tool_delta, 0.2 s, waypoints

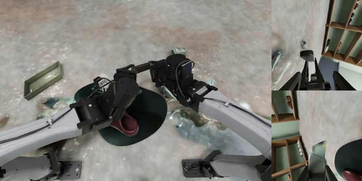R 79 489 387, -40 44 81, 14 90 -41, 28. L -4 444 313, 26 32 91, -6 -94 35, 57. Camera 724, 2 88 48, 100 -2 0

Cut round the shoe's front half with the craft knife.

R497470486513499503472 L497506499498500499499
